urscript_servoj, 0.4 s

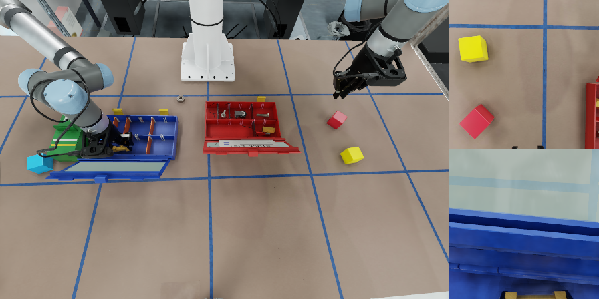R joints 42 -72 93 -75 117 54, 474 -340 22, -1 -1 -100, 7 -100 1, 59. L joints -52 -89 -127 -88 -123 -49, 386 448 218, 0 0 -100, -1 -100 0, 24. Camera 803 7 704, -41 7 -91, 5 100 5
servoj([0.7245, -1.2621, 1.6254, -1.3009, 2.0439, 0.9455]) # right
rq_move(83) # right
servoj([-0.9005, -1.5449, -2.2200, -1.5381, -2.1500, -0.8470]) # left
rq_move(185) # left

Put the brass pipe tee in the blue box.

servoj([0.7214, -1.2621, 1.6136, -1.2809, 2.0451, 0.9514]) # right
rq_move(39) # right
rq_move(187) # left
